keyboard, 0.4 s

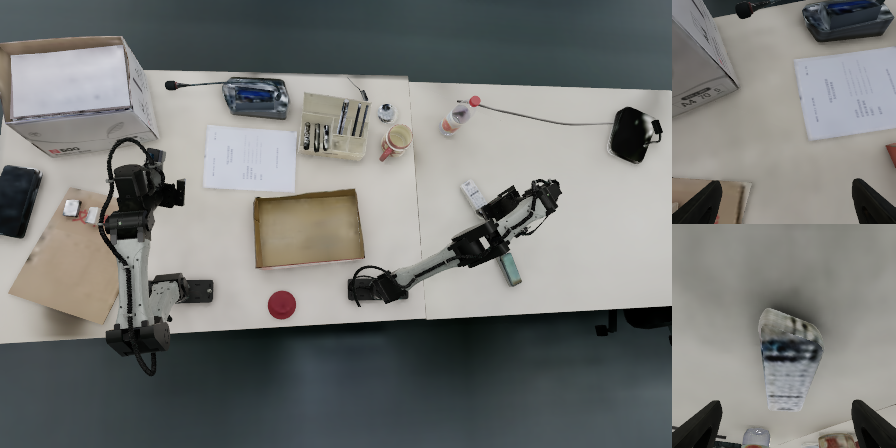R 692 1264 274, -15 96 23, -83 0 -56, 93. L -307 1106 284, 10 77 63, 99 0 -16, 94. Camera 1331, 13 98 15, 99 -14 0

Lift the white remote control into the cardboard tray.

R> a1 f25 s2 e2
